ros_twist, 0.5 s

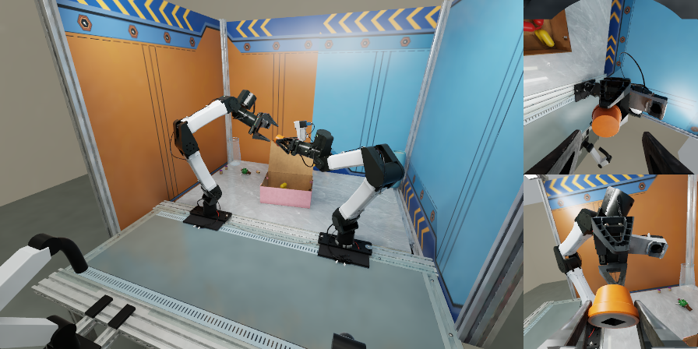R 149 14 357, 4 98 21, 99 -1 -16, 50. L 163 58 387, 4 -89 -45, 14 -44 89, 72. Camera -828 -270 634, 86 33 -39, 36 -93 0

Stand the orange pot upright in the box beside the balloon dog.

right_twist: {linear: {x: 0.086, y: -0.012, z: -0.088}, angular: {x: -0.87, y: -0.21, z: 0.05}}
right_gripper: {position: 0.007}
left_twist: {linear: {x: 0.152, y: 0.116, z: -0.113}, angular: {x: 0.42, y: 0.17, z: 0.69}}
left_gripper: {position: 0.072}
